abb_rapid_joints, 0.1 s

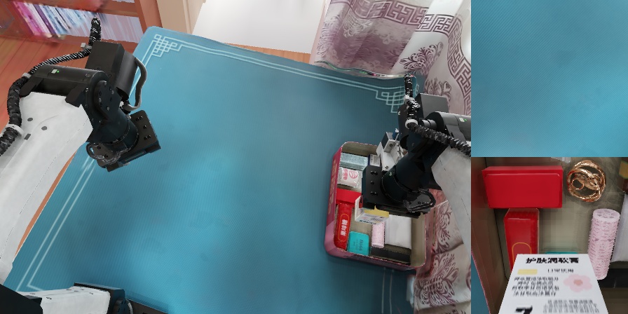R joints 8 107 90 -76 0 2, 332 -184 122, -6 0 -100, 10 -99 0, 45. L joints 9 86 73 -69 0 -35, 285 273 154, 14 2 -99, 68 -73 8, 50. Camera 94 18 699, 40 13 -91, 30 -95 0
T_ROB_R: MoveAbsJ [7.7,107.1,90.0,-76.5,-0.3,2.0], vmax, fine, tool0;
T_ROB_R: g_MoveTo 45.3;
T_ROB_L: MoveAbsJ [8.6,86.0,73.4,-69.3,0.1,-34.7], vmax, fine, tool0;
T_ROB_L: g_MoveTo 50.1;

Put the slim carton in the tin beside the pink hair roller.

T_ROB_R: MoveAbsJ [6.3,104.2,86.8,-73.1,-0.1,1.2], vmax, fine, tool0;
T_ROB_R: g_MoveTo 42.5;
T_ROB_L: g_MoveTo 49.8;
